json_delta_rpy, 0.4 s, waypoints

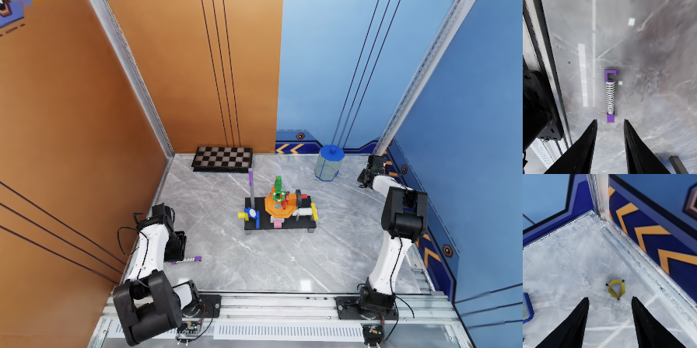R 531 -464 64, 57 -40 -72, -59 -80 -2, 56. L 159 365 76, 1 -2 -100, 99 11 1, 36. Camera -131 52 897, 64 1 -77, 1 -100 -1

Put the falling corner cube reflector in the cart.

{"right": {"position": {"x": 10.3, "y": -15.6, "z": -34.0}, "rotation": {"roll": -0.6, "pitch": 0.9, "yaw": -2.8}}, "left": {"position": {"x": 0.2, "y": 0.1, "z": 0.0}, "grip": 0.39}}
